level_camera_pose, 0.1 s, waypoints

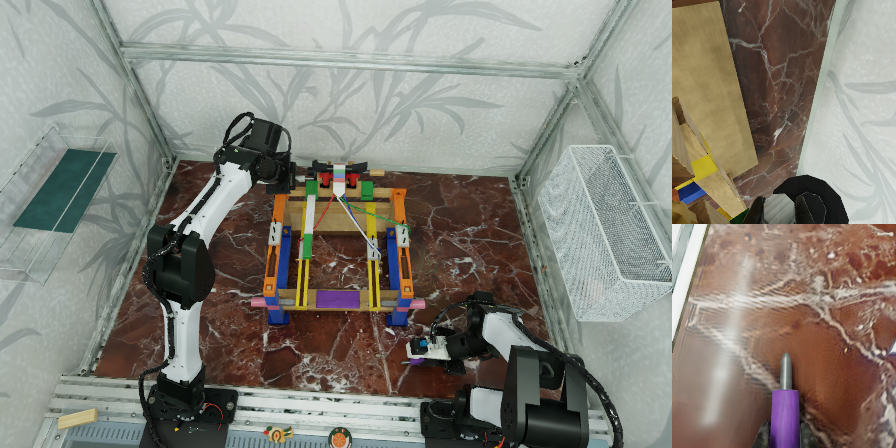R 210 951 269, -61 79 -3, -8 -2 100, 15. L -102 772 682, 38 78 50, 0 -55 84, 15. Camera 967, 0 82 57, 100 0 0
R552738317439579497492498600015 L474693420538578550500445584015

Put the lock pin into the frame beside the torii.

R552731317438578496493500600010 L474692420538578550501446584010
